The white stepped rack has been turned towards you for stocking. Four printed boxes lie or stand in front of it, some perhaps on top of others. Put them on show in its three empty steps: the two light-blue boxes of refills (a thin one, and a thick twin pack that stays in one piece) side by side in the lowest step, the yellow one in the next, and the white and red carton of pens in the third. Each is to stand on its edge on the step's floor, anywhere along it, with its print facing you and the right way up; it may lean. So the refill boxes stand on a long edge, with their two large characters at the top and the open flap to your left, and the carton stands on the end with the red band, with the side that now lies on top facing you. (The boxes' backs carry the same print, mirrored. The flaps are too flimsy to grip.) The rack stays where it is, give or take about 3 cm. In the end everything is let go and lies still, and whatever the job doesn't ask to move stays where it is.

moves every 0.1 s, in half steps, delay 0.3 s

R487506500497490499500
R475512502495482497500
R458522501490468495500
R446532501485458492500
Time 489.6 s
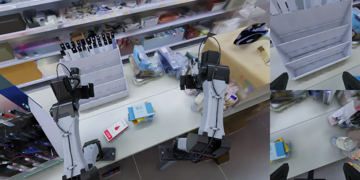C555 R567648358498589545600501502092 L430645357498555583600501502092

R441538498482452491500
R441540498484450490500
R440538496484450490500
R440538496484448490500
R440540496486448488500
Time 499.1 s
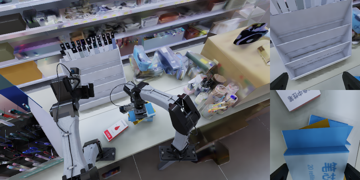C555 R501702344498600499477500597089 L430645357498555583600501502092

R504504499499500496460
R504504499
R502504499
R502504499
R502504499
R502504499
R502504499
R502504499
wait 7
R500478500 L509504503496508501460
R501454497 L521506508492516501460
R493432504511496503490 L535506512486528502475
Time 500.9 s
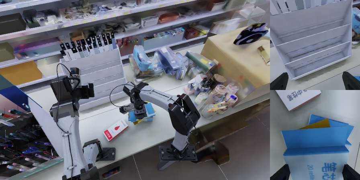C555 R501702344499600500477500597085 L430645357498555583600501502092

R473416521526490510490 L548502518486538502493
R460414532540484514490 L555500520486546502500
R459414534549482516490 L559500521486548502500
R457422537556480516490 L563498520488550502500
R458432539556478516490 L564494517490552503500
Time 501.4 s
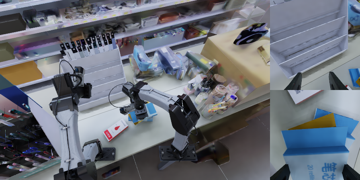C555 R503699343505600501474500597085 L434649359507564576600500491047

R467448534554478510490 L562498518490552501500
R473460532552478506490 L562500518490552501500
R472464530552478506490 L562502518489552499500
R472462530552478506490 L562502516489552499500
R472458530552478506490 L560502516491552499500
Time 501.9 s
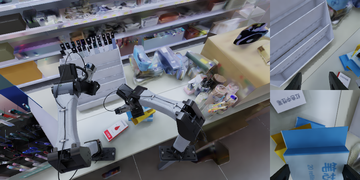C555 R495693348497595531463470588085 L444652362527575560593497463047

R470458531554478504490 L561504514491552499500
R469458529553478502490 L561506514491550497500
R471458526553478502490 L561508514491550497500
R471456526553480502490 L561510514490550495500
R472454524554480499490 L563512511492550494500
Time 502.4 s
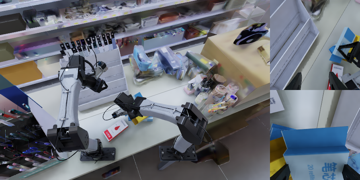C555 R487694353487581557454444569085 L455656365542583538578489438047

R472452524554480499490 L564516511492550494500
R473456521551482496490 L562518509492548494500
R484462516537486492490 L547512508496536493500
R487470513530490490490 L540510506499528492500
R487474511527490493490 L537508503499522492500
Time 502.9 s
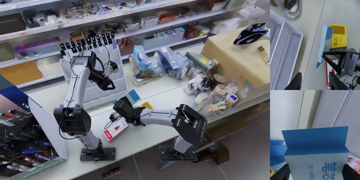C555 R479693357475557578451423540085 L465661367549586513556480420047

R482472510526492496490 L538508500498520492500
R485476507522492495490 L534510500496518493500
R485474507520494496490 L530508501498514492500
R487474506516494497490 L526502502499512492500
R485472507520492498490 L521498500499508492500
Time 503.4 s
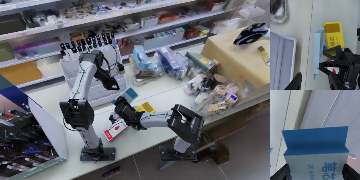C555 R476691359470543585447418523085 L471666368551586502543477413047

R482468508525492500490 L517496501500506494500
R480472509527490498490 L515494501500504494500
R485478505520492496490 L515494501500504494500
R490478503513494494490 L513494502500504494500
R492474502508496498490 L511496501500504494500
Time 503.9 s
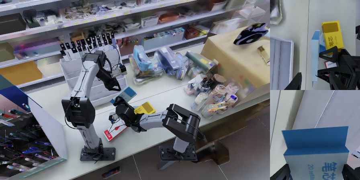C555 R474690361467533588447416511085 L473667368551586499539476411047

R490470503507498502490 L508496499
R490470503508498504490 L504498499
R490470503506498504490
R490472503506500504490
R492474502504500505490
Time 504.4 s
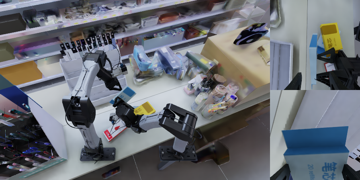C555 R473691361466531589443418506085 L474667368554584498537475410047

R492474502504500505490
R492476502504500507490
R492476502502500508490
R494480502502500506490
R496484501
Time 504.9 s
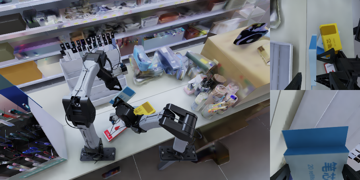C555 R473690361466530589442418505085 L475666368554584498536475410047

R500492500
hold
hold
hold
hold
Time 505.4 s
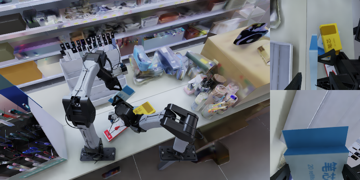C555 R472687361465527590445417504085 L475666368554584498536475410047

hold
L505506503501500496500
L513514506503500491500
L522528503503500489500
L528538497499500490500
L530534488498500492500
L529524486498500494500
L519510488
L511498488
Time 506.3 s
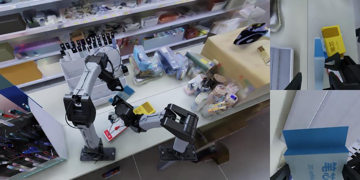C555 R472687361465527589445417504085 L477672370557582499534475409047

L505494490
L503494491
L503492491
L503492491
L503492491501498497460
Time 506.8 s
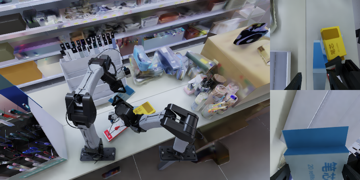C555 R472687361465527589445417504085 L480675370558581498533473410047

L502492493502498499460
L503496497500498500475
L501498497500500500488
R500504500 L502500499500500500490
R500504500 L502500499500500500490
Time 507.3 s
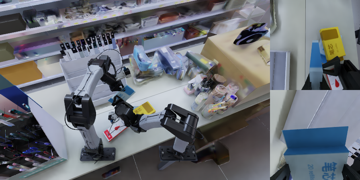C555 R472687361465527589445417504085 L480674369559581499534474410011

R500504500 L502500499500500500490
R500504500500500500514
R500504500500500500508
R500504500500500500507
R500504500
R500504500
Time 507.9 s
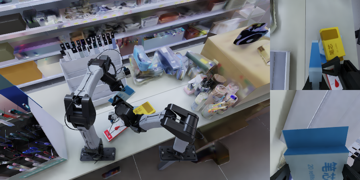C555 R472687361465527590445417504089 L480674368559581499534474410011

R500504500
R510498478
R517494457
R526494452488502495500 L478498503501500508490
R536496461475506493500 L455498504503500516490
R534496483468512498500 L426494511507502527490
R520484496469514508500 L406490520511502534490
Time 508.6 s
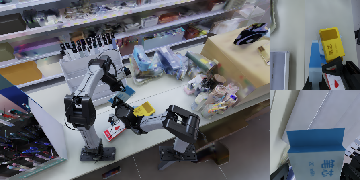C555 R473687357464529589443418504092 L481674368559581499534474410011

R501474502475510514500 L413494524510504532490
R499478504473510515500 L410502521509504535490
R506484506470510510500 L404506521507506540490
R504486507471508509500 L406508520504504539490
R502482506471508509500 L400510522502506539490
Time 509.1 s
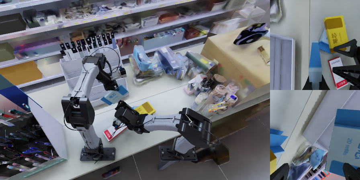C555 R480690351473551582434428523092 L470672368548588500537480409011

R505486503468508506500 L393512520501506542490
R503486503471508507500 L399512520500506538490
R503488503468508506500 L397512519498506540490
R506494500467508502500 L392514518499506542490
R503498501470508504500 L398514516498506539490
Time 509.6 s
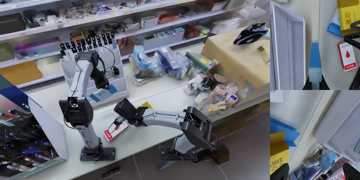C555 R485691351481567571433438541092 L455670370529596503539491408011

R506504498465508501500 L396526515496506539490
R513510496456510495500 L394536516494506540490
R515510495452512495500 L417534510492504532490
R511508494453512496500 L443528506490504522490
R511510490453512496500 L465524501490502514490
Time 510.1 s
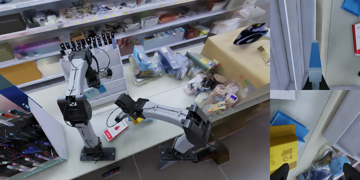C555 R489690351488581557434451557092 L439671372510599504538500407011

R513510489451512497500 L471522501491502511490
R513512487451512497500 L473522502490500509490
R513512487451512497500 L475522502492500509490
R514516485451512497500 L480518502494500506490
R512516486455510498500 L485508501
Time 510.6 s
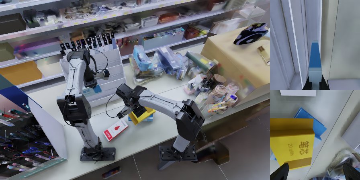C555 R496692350500595530437477574092 L433673372502600504536503407011

R506514487465508501500 L494504500
R501512489473504502500
R499512490477502501500
R501514491479502500500
R504516492479502500500
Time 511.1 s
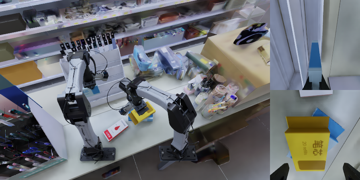C555 R500694348507600504444500583092 L430675373499600501536501407011

R506516494479502499500
R504514494481500500500
R499508496487498500500
R497504497490498501500
R497502497492498502500
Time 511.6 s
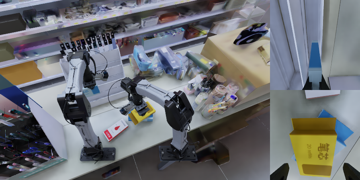C555 R502697346508600494446509584092 L430675373498600501536501407011

R497502497492498502500
R497502497492498501500
R499502498494498500500
hold
hold
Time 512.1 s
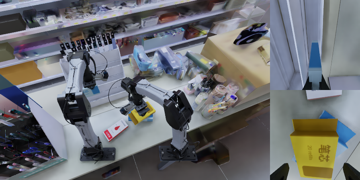C555 R502698346508599492446511584092 L430675373499600501536501407011

hold
hold
hold
L499516498
L498532494
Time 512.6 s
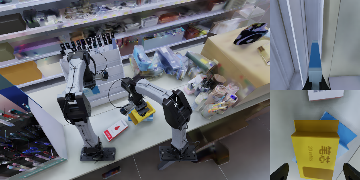C555 R502698346508599489445513583092 L430675373499600501536501407011

L499540490
L498532488
L499522490
L499516492507498502490
L500516494507500502490
L499520496507500502490
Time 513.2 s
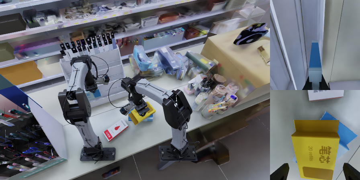C555 R502698346508599489445513583092 L430686372499600497536498407011

L499524496507500502490
L499522496507500502490
L499514496
hold
L499494498
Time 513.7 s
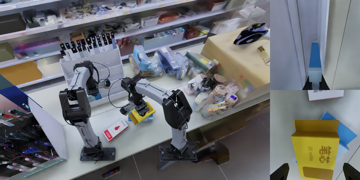C555 R502698346508599489445513583092 L430696372499600498536498407011

L498494501507500502490
L498496501
L498496501
L498498501
L497500499
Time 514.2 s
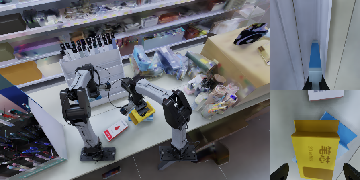C555 R502698346508599489445513583092 L430701372499600498536498407011

L499502498
hold
hold
hold
hold
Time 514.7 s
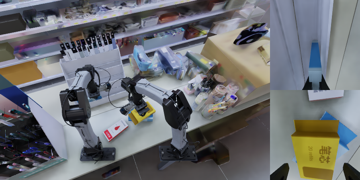C555 R502698346508599489445513583092 L430702372499600500536500407010

L498502501500500500515
L498502501500500500515
L498500501500500500512
hold
hold
hold
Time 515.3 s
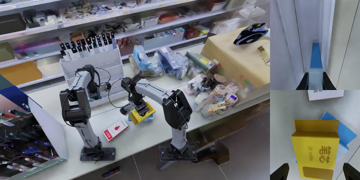C555 R502698346508599489445513583092 L430702372499600500536501407024

R503502495498498501500 L499476498
R504506492 L499454498
R504510492 L500436506
R504514492 L497432518509500501500
R505518490 L499438515509500501500
R505518490 L499448511509500501500
R505522490 L499462511509500501500
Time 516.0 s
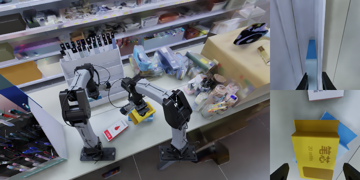C555 R502698346508599489445513583092 L430697370499600497536498407024

R505526490 L499470509509500501500
R507530489 L499472509507500502500
R507530489 L499472509507500502500
R507528489 L499474509509500501500
R508526487 L499476509507500502500
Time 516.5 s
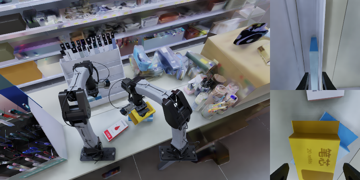C555 R502700346507599490445513583092 L430693371499600498536498407024

R510522484 L500478506507500502500
R512518484 L499482504507500502500
R511514482 L501488502
R508510485 L500492500
R506508487
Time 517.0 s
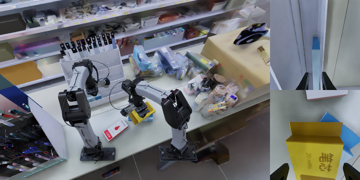C555 R502703345507599489445513583092 L430691372499600500536500407024

R505506490
R505506488
R505506488
R503506491
R501500491
R500496494
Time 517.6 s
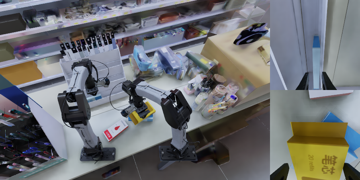C555 R503704345508599488446514583092 L430690372498600501536502407024

R501496496
R499494498
R497494499
R497496499
hold
